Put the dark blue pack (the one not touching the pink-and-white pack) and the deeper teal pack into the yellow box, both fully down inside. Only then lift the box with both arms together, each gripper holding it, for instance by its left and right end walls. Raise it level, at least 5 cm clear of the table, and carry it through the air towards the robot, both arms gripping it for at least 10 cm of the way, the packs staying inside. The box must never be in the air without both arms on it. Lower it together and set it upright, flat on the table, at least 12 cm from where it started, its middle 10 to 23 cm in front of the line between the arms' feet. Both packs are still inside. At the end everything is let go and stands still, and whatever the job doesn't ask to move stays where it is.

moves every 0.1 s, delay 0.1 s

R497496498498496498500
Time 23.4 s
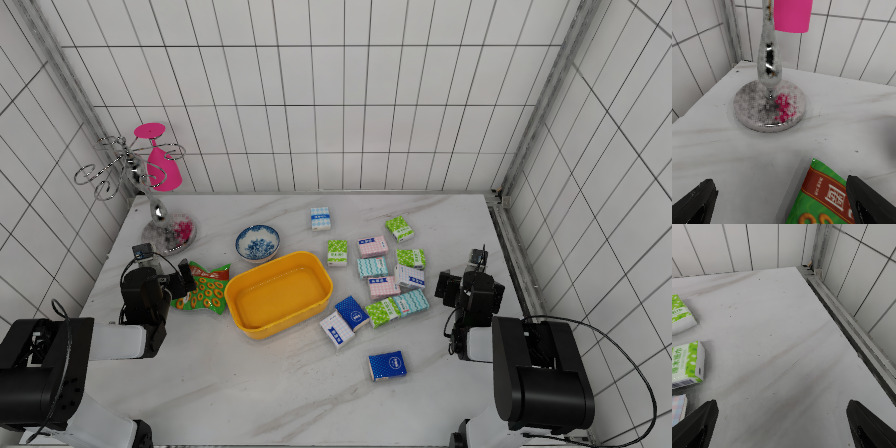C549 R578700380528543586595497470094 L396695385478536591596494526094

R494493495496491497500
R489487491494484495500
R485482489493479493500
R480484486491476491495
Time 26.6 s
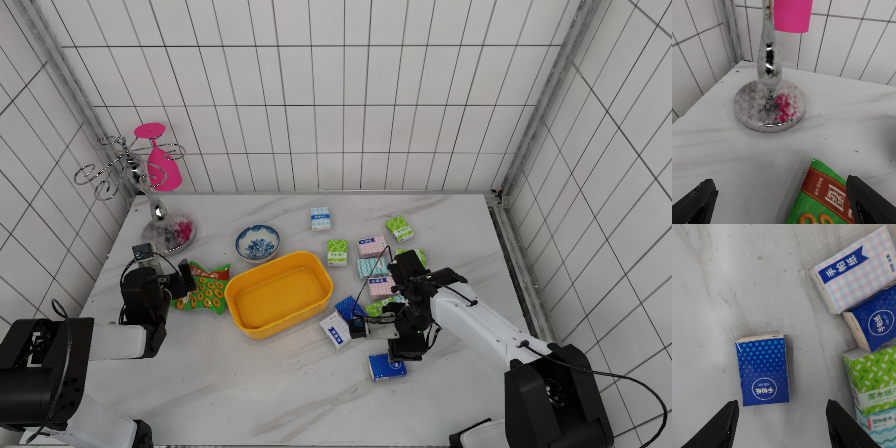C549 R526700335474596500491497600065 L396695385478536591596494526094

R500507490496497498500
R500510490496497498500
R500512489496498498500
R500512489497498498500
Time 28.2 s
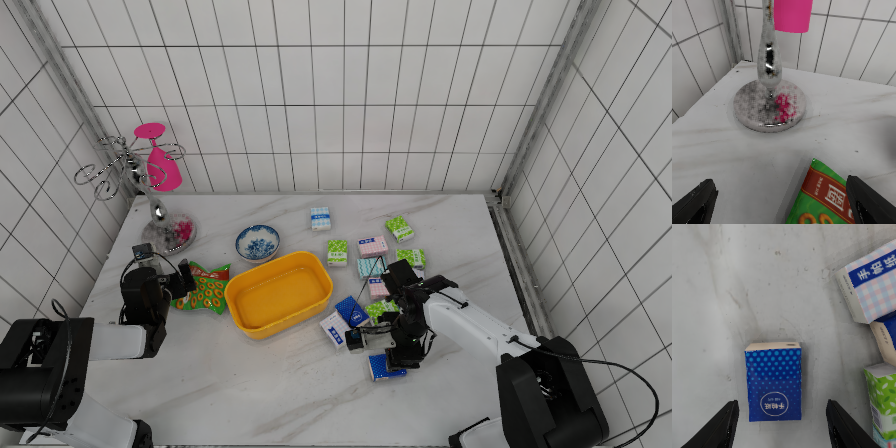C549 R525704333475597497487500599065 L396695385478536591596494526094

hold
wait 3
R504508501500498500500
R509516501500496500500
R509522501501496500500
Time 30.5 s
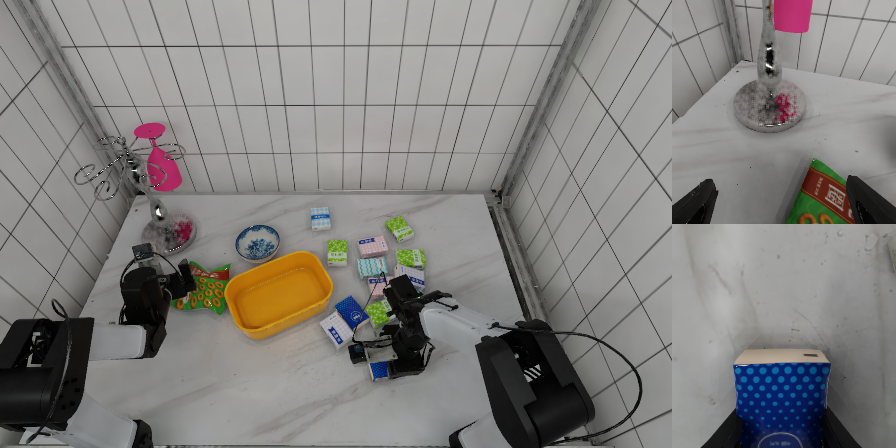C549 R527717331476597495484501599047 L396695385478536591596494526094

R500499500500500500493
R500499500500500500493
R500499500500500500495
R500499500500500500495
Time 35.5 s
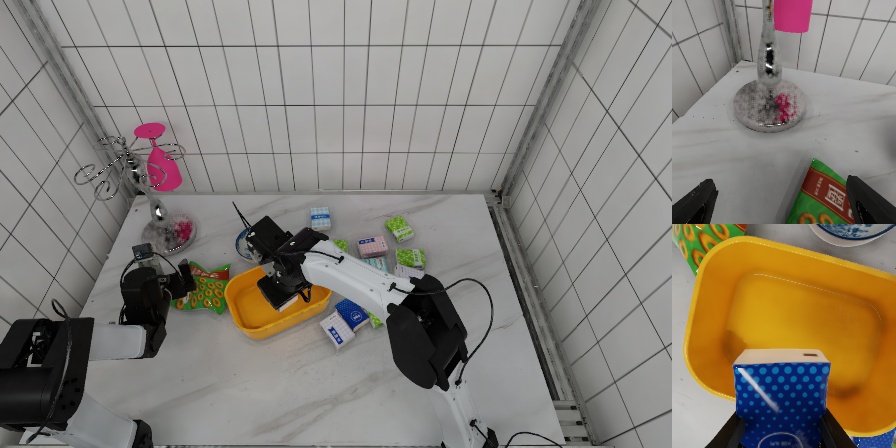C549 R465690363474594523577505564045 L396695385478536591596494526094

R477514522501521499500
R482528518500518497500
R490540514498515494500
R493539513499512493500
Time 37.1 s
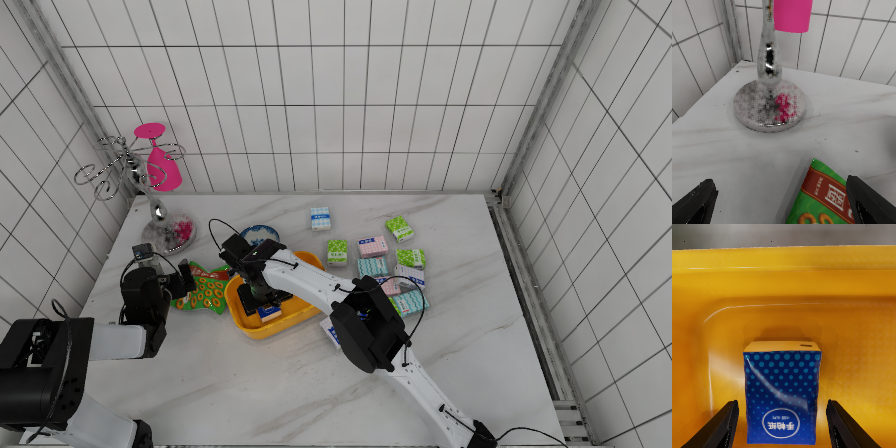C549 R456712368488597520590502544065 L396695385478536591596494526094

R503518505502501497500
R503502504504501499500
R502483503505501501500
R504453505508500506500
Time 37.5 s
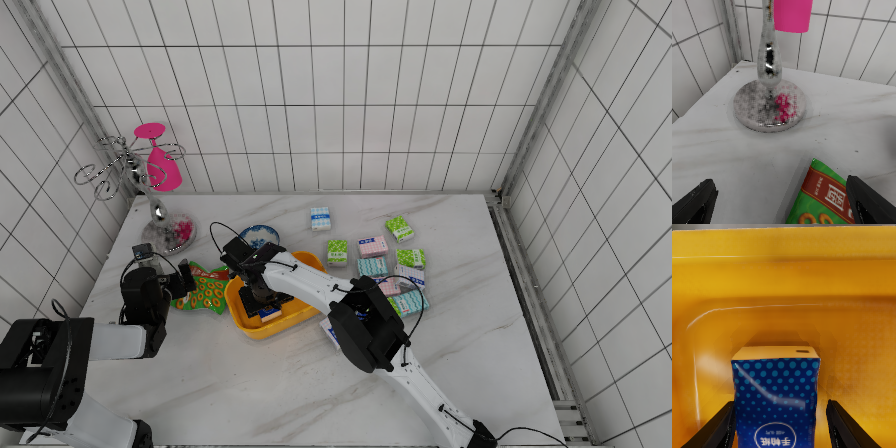C549 R457716369491597521590499543065 L396695385478536591596494526094

R504426507511500512500
R503428507510500512500
R510435514510492510500
R519454518508484505500
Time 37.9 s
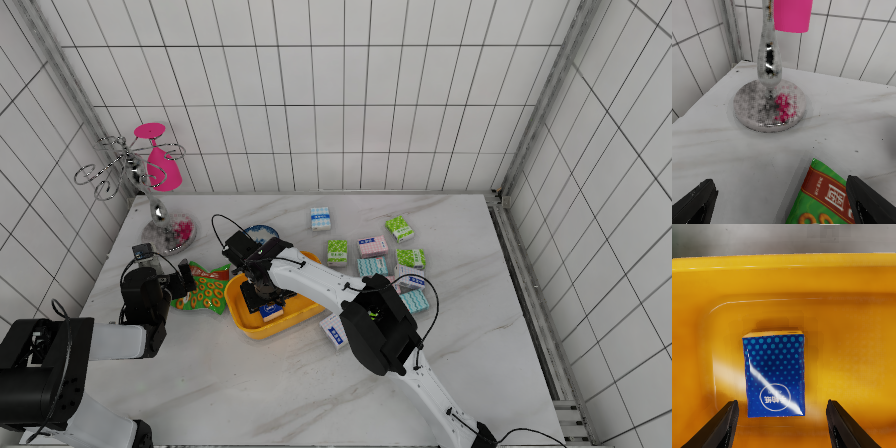C549 R458701369483595528590503544065 L396695385478536591596494526094

R533476518505476500500
R538484519504472499500
R538482518505470500500
R534477518506468502500
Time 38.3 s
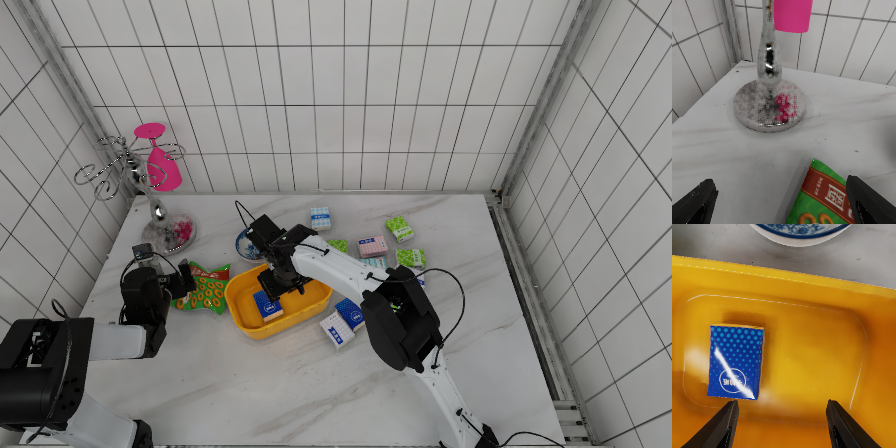C549 R470702374484596525581499558065 L396695385478536591596494526094

R520473513506473504500
R520474513506474504500
R524476514506475504500
R527479511505476503500
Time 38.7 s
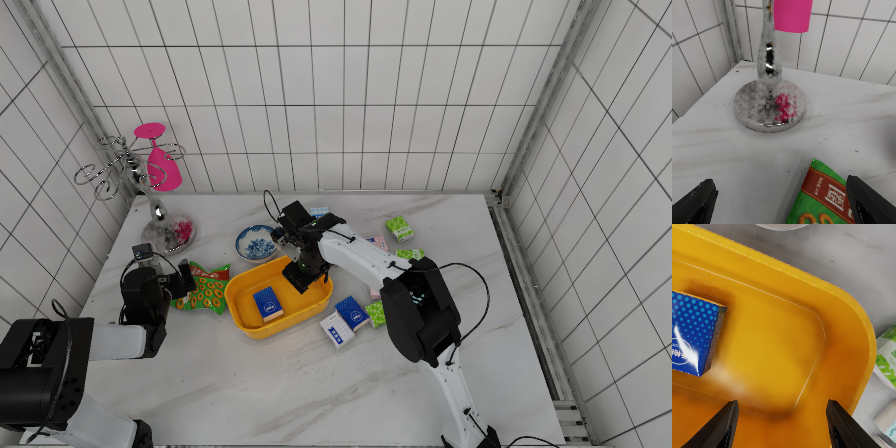C549 R482701379480596522564496577065 L396695385478536591596494526094

R532478514505475503500
R534477516506474503500
R528478511505476503500
R529479508504474502500
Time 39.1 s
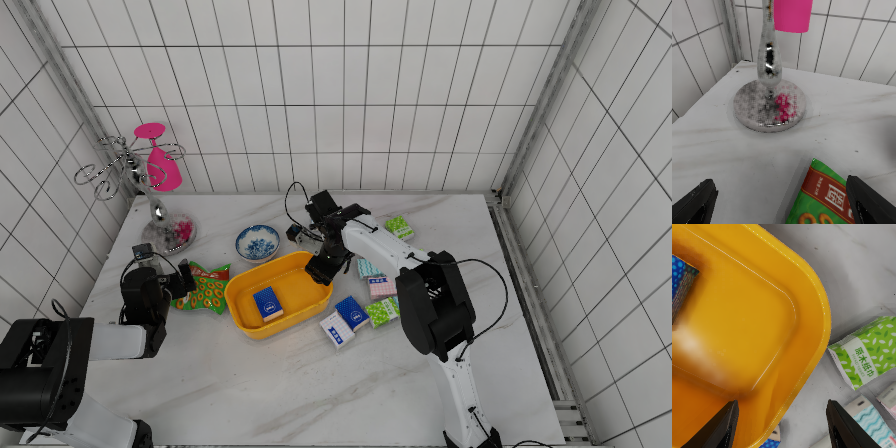C549 R494700386477595520549494587065 L396695385478536591596494526094

R532480507504472501500
R525480504503475501500
R526480507503475502500
R529480510504474502500
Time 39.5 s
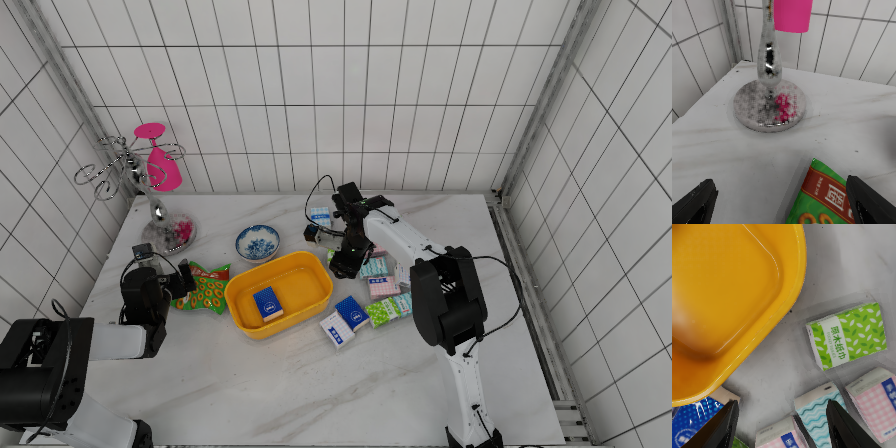C549 R505700389476596516531492595065 L396695385478536591596494526094

R525483509503476502500
R528494508502474501495
R528503507501472500495
R519505503499476500500
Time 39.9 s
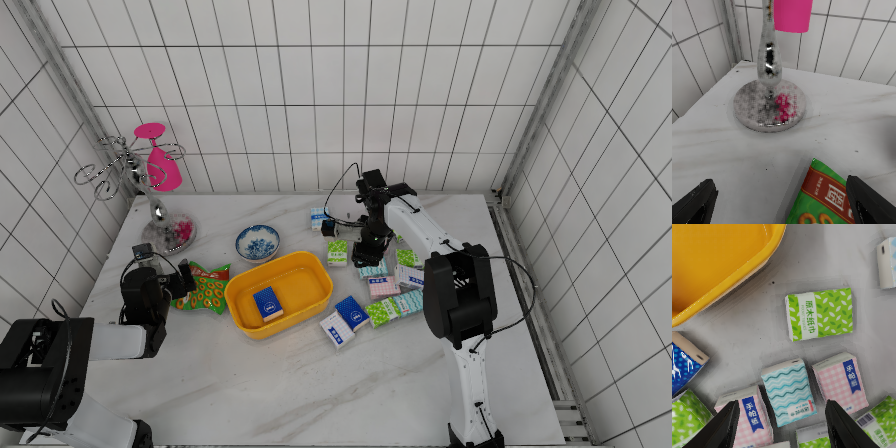C549 R514697394474595516513487598062 L396695385478536591596494526094

R515508500497480500500
R512509499495483501500
R510509499494485502500
R508508498494488502500
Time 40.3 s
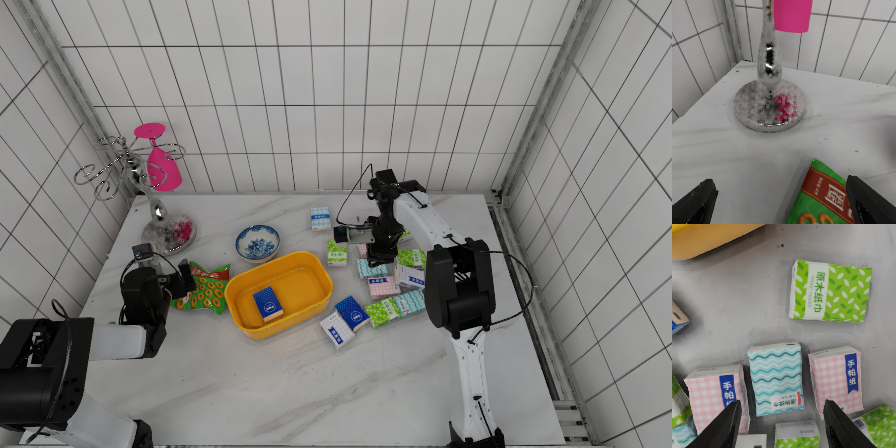C549 R520702396476597510496489599061 L396695385478536591596494526094

R506507496493492502500
R503505494493495502500
R500503494493496503500
R500504493493497503500
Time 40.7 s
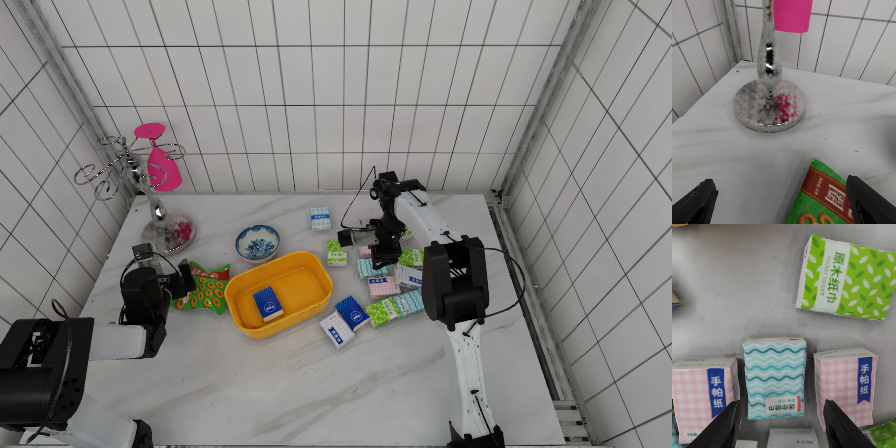C549 R523707397477597503489494599061 L396695385478536591596494526094

R500503493493498503500
R500503493494498503500
R500503494494499503500
R500500494495499503500
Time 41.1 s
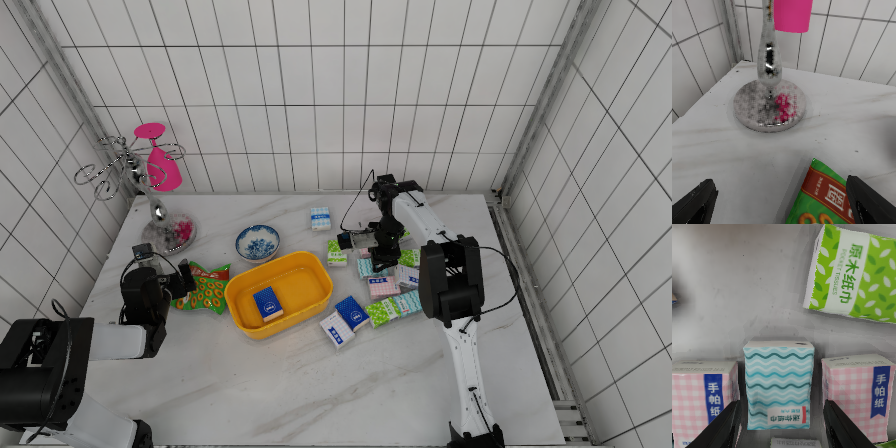C549 R523710397478598499488498599061 L396695385478536591596494526094

R500497495496499503500
R500495495496499503500
R500494496497499503500
R500494496497499503500
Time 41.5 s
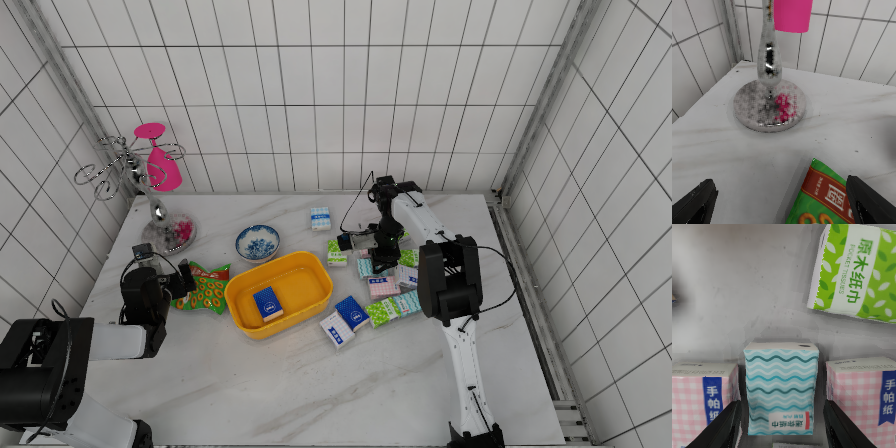C549 R523710397478598499488499599061 L396695385478536591596494526094

R500495494497499503500
R500496495497499503500
R499497496498499503500
R498498498
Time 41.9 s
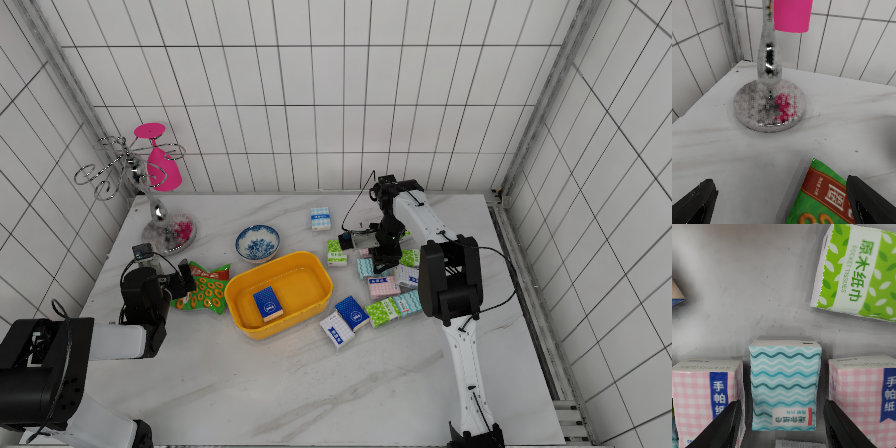C549 R523709396477597496488501599061 L396695385478536591596494526094

R498499499
hold
hold
hold
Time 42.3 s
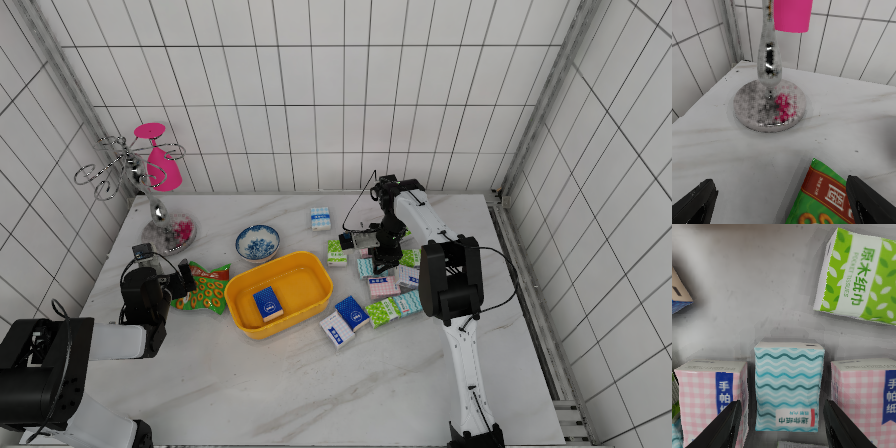C549 R523709396475597495487502599061 L396695385478536591596494526094

hold
R495505502
R490511503500501500500
R491517503
R493522504
R496520503
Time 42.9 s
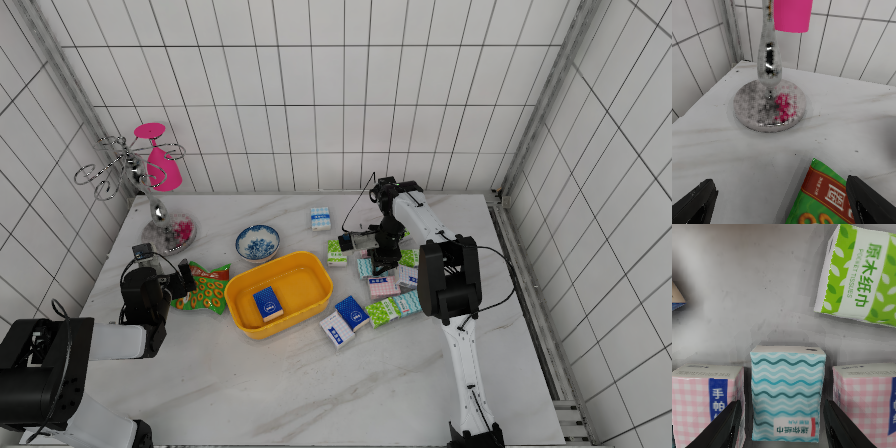C549 R522712396475597495487502599061 L396695385478536591596494526094

R499519501
R500515500
R499512500
R499509500500501500495
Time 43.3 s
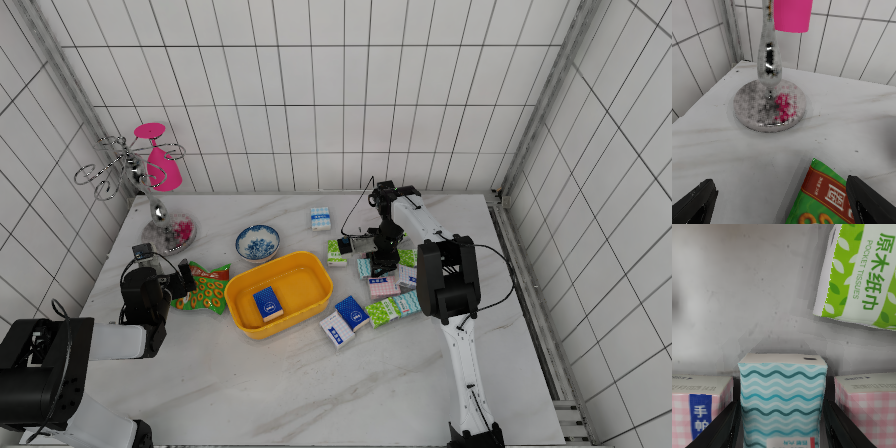C549 R522715397475597496487501599061 L396695385478536591596494526094

R500508499500501500495
R500508498499501499493
R500507498499501499493
R500505499500501499493
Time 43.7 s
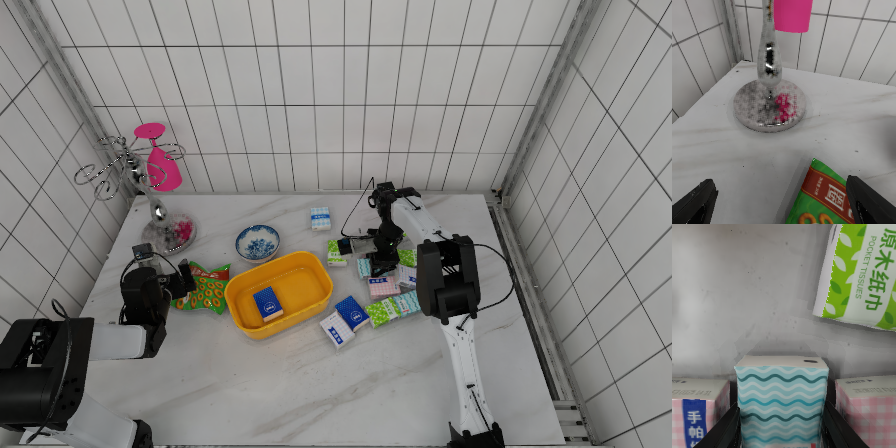C549 R522716397475597496487501599052 L396695385478536591596494526094

R500504499500501500493
R500503499499501500493
R500501499499501499493
R500501499500501499495
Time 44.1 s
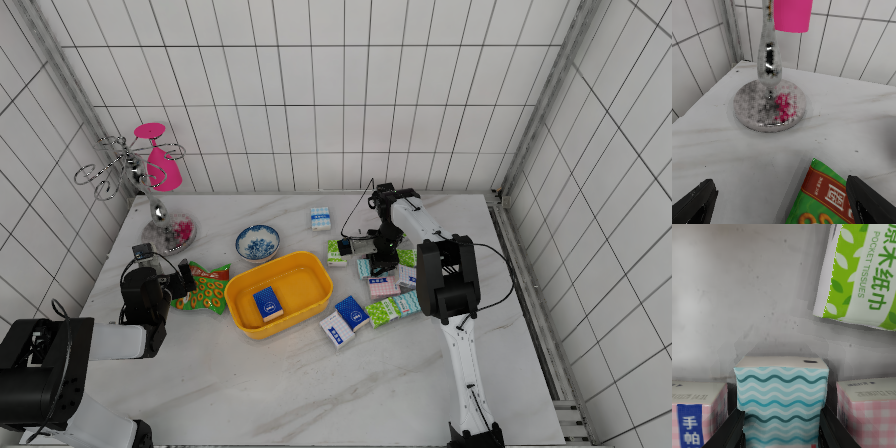C549 R522717397475597496488501599048 L396695385478536591596494526094

R500501499500501499495
R500491499500500499506
R500482498
R498468498501500500500
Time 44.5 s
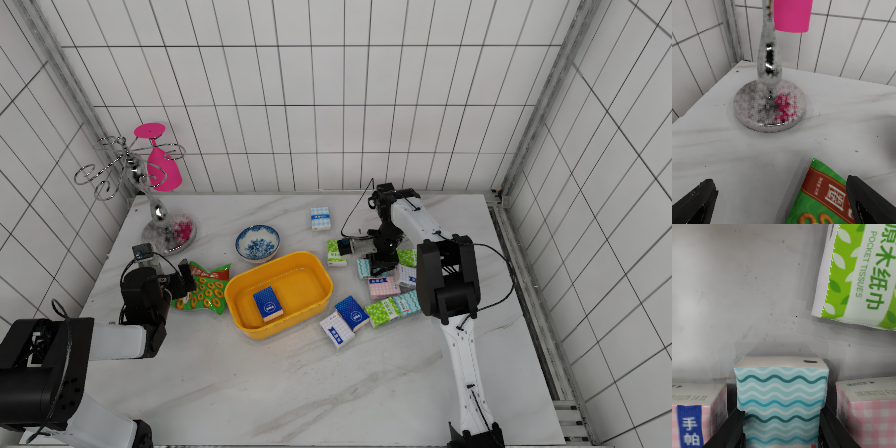C549 R522717397475597496489501599048 L396695385478536591596494526094

R496455497503500501500
R491440498508499502500
R487428497513499504500
R486425498515499505500
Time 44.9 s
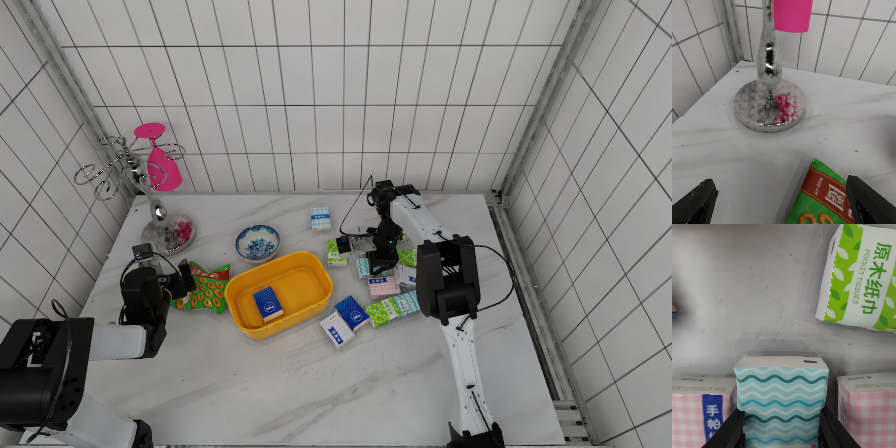C549 R520710395475597497489501599048 L396695385478536591596494526094

R488430498514499505500
R493452500510500504500
R497473500505500502500
R498482500503500502500
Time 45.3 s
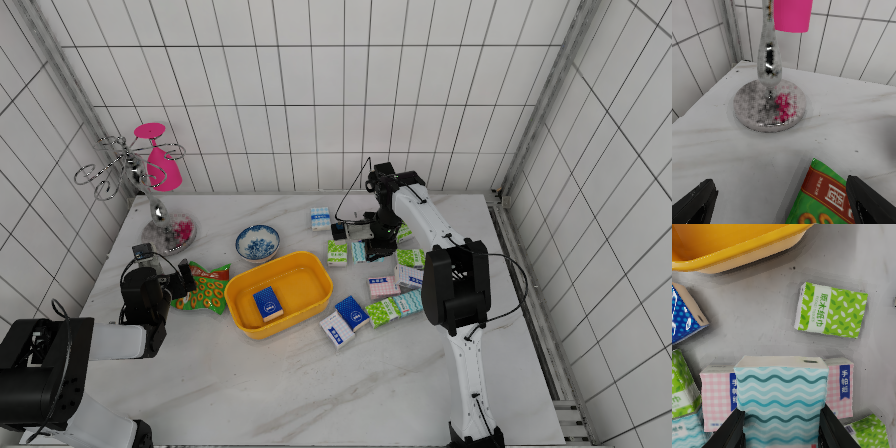C549 R518697395472596506489491599048 L396695385478536591596494526094

R498483500503499501500
R498483500503499501500
R498483500503499501500
R498483501503499502500
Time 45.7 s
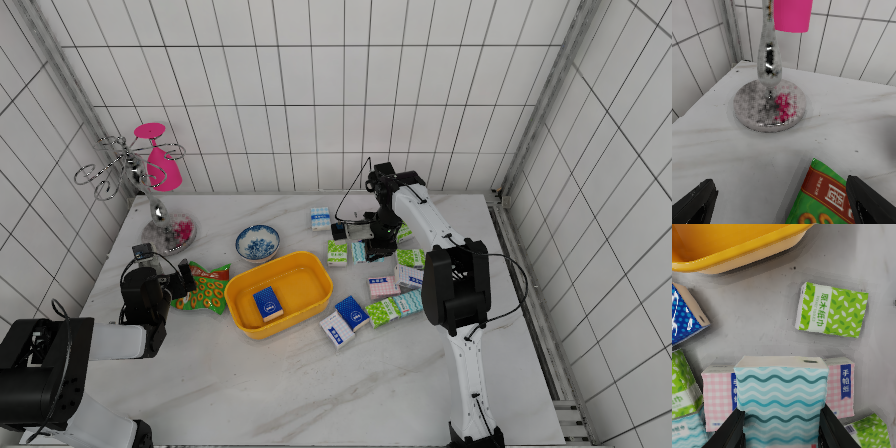C549 R518697395472596505489491599048 L396695385478536591596494526094

R498483502504499502500
R498485502504499502500
R498488501503499501500
R499494501
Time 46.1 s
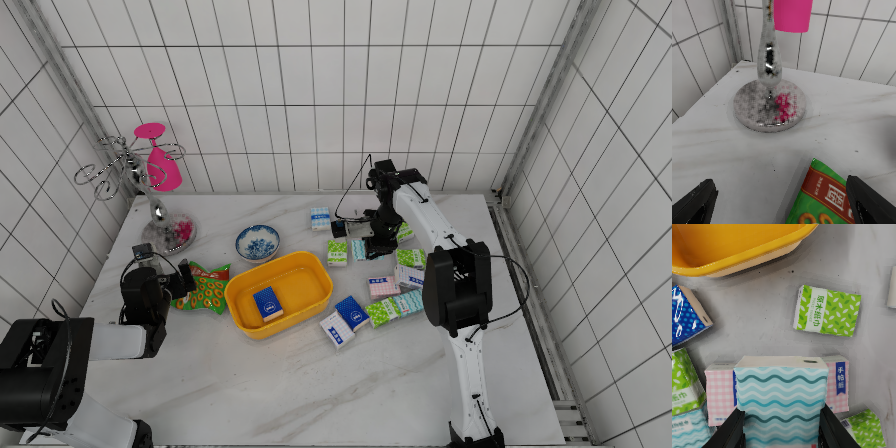C549 R517693395471595508489489599048 L396695385478536591596494526094

hold
R500503500
R500503500
R500503500
R500503500
R500503500
R500503500
R500503500
R500503500
R500503500
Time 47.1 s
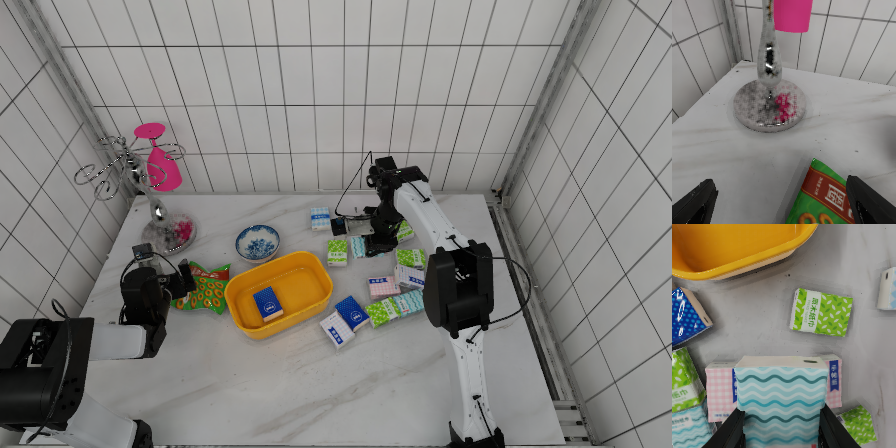C549 R517692395471595509489488599048 L396695385478536591596494526094

R494503498499505501500
R488502496499510501500
R480502493498517502500
R474499491498523502500
R472493492500528502500
R473490495501531502500
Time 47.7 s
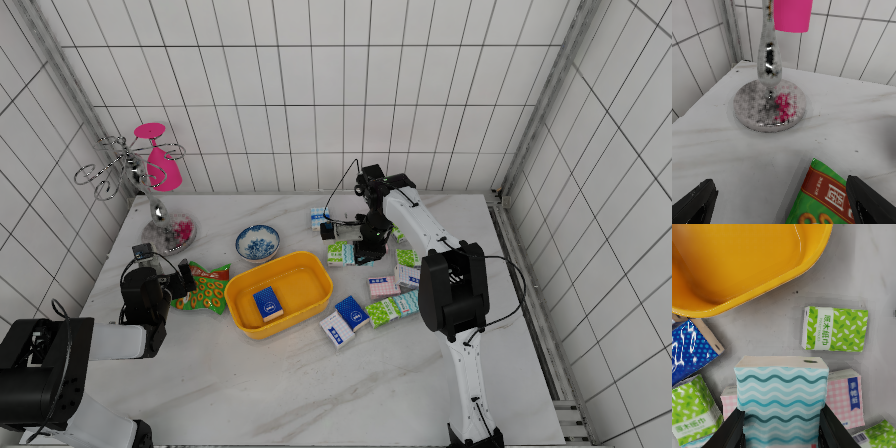C549 R508694390471595507503494600048 L396695385478536591596494526094

R475491497501533502500
R476493499501534502500
R477495499500534501500
R476496498500534501500
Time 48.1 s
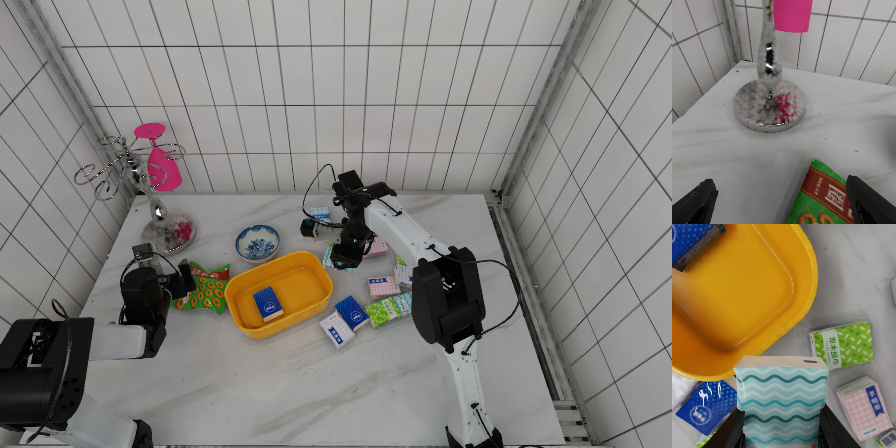C549 R498693386473595513529496596048 L396695385478536591596494526094

R476495498500534502500
R477495498501534502500
R477495498501535502500
R477495498501535502500
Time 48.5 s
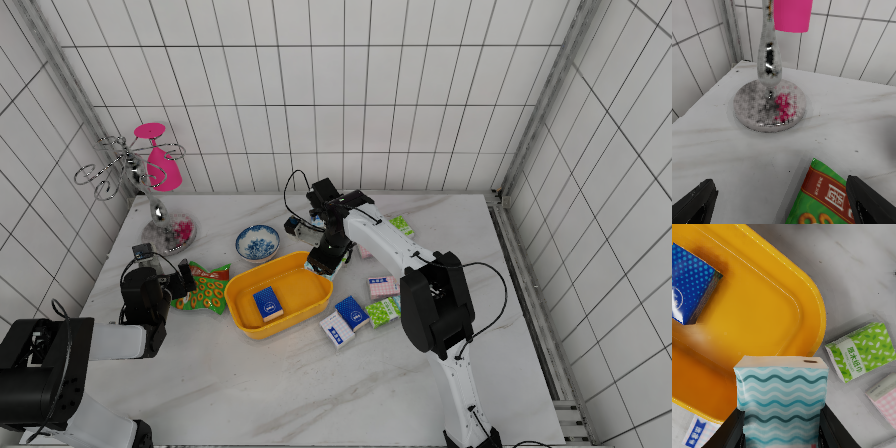C549 R489693383476596516550498586048 L396695385478536591596494526094

R476496499501535502500
R474496500501535502500
R476501503501535502500
R480511503500535501500
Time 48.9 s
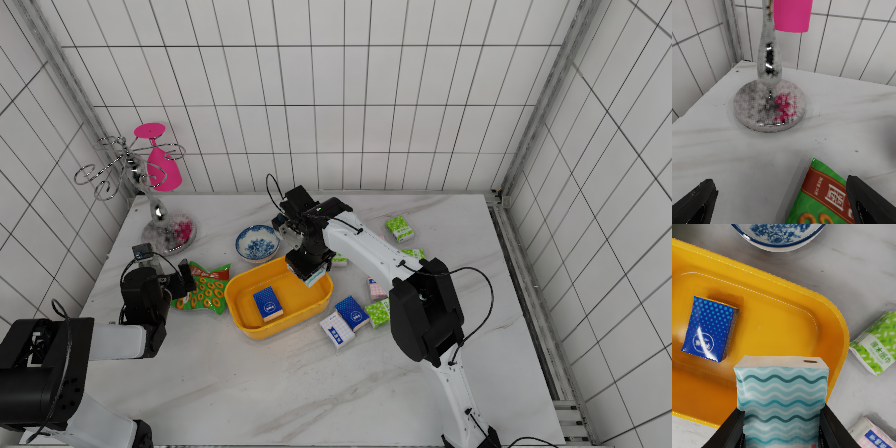C549 R479690379478595522572501569048 L396695385478536591596494526094

R488531502497529497500
R493544504495524494500
R498540507497517494500
R502541508498512494500
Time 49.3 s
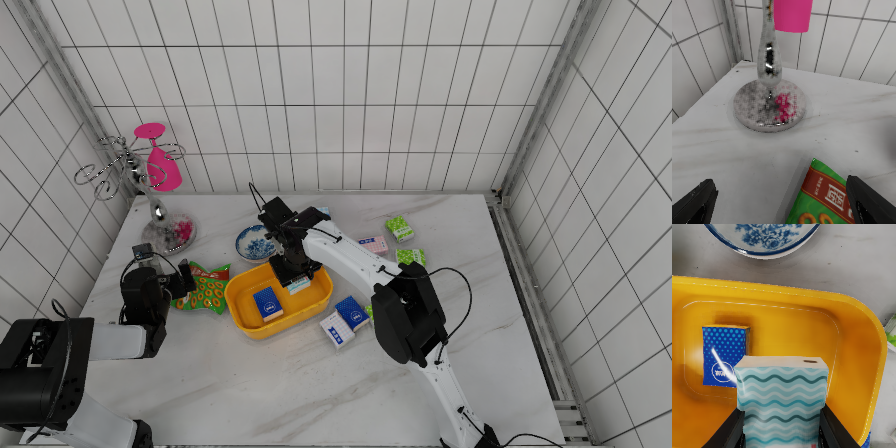C549 R472699377485597521587503550048 L396695385478536591596494526094

R505541509500509495500
R504541509502506496500
R504544508502505496500
R504539508503504497500
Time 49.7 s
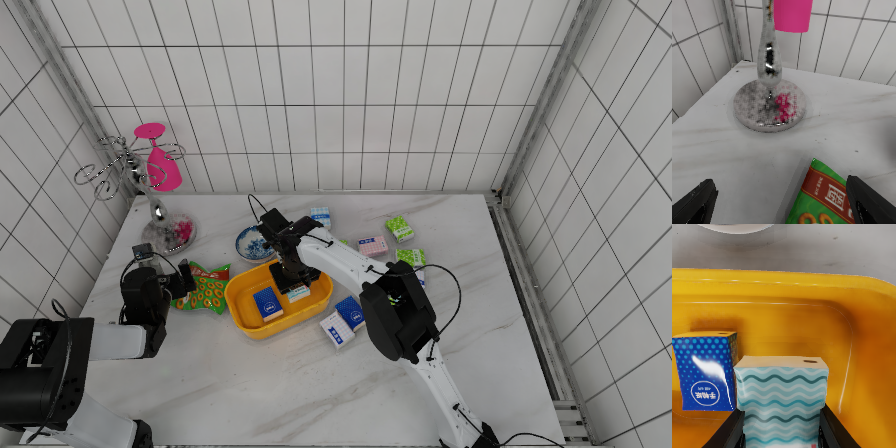C549 R473708376488598518589502546048 L396695385478536591596494526094

R502531510504504498500
R502521510504503498521
R502515511504503498521
R503514509503503497513
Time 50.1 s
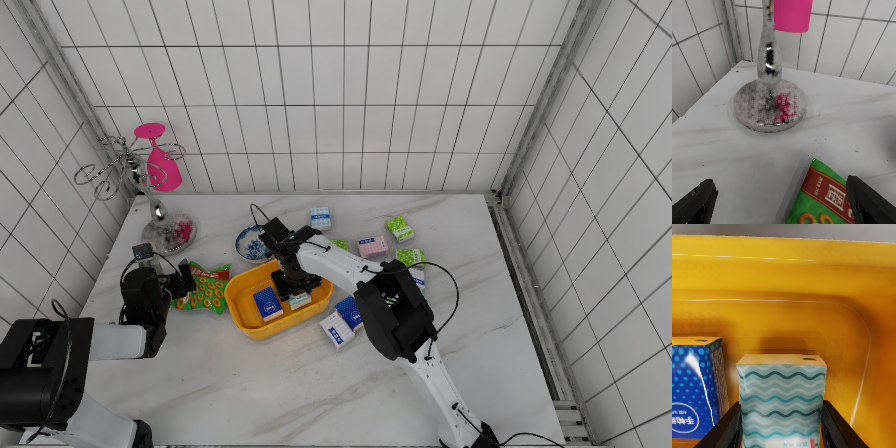C549 R472712377487597519589503546061 L396695385478536591596494526094

R504514508503503497500
R504514507503503497500
R504512506502503497500
R504497504502502498500 L506497496496500498500
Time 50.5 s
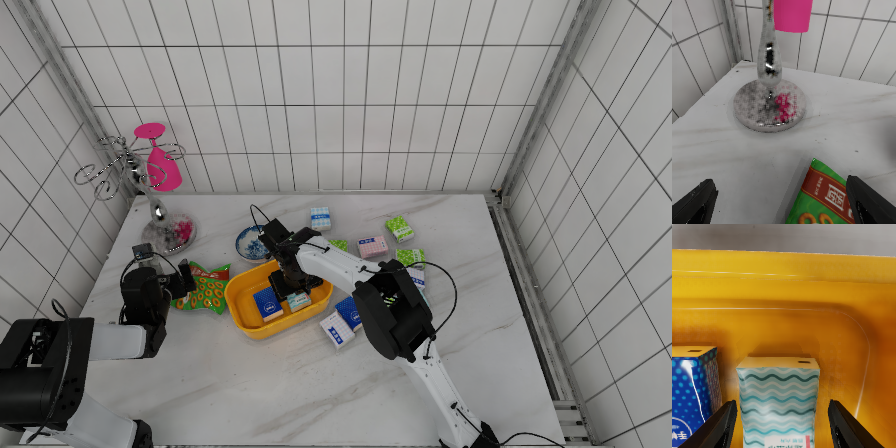C549 R473714378489597521589500545067 L396695385478536591596494526094

R503482502502502500500 L512494492492499496500
R502464501503501502500 L520489488488499494489
R501450501504501503500 L522485488486497492489
R499440502505500504500 L519491486484496492494
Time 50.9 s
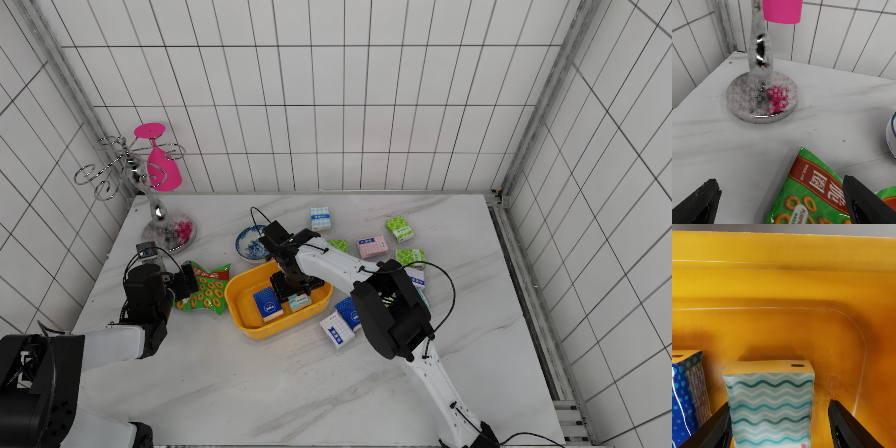C549 R474714378492597521590498544067 L402690383482543588597492524083

R509434506504500507495 L519501481480495492493
R520434508502500509495 L520507475476495492493
R524443506500500508495 L517506477479495493500
R534458509497499508493 L517504476480495493493
